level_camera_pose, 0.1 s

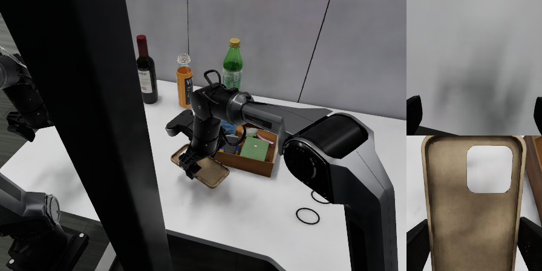R -8 567 475, -11 99 10, 65 0 76, 72. L -378 522 524, -3 99 16, 100 4 -6, 99. Camera 653, 0 70 71, 100 0 0
R498642369489599510565500576072 L405630381497599516600504494099

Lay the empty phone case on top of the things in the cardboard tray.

R506639373492599511580499559062 L405631381497599516600504494099
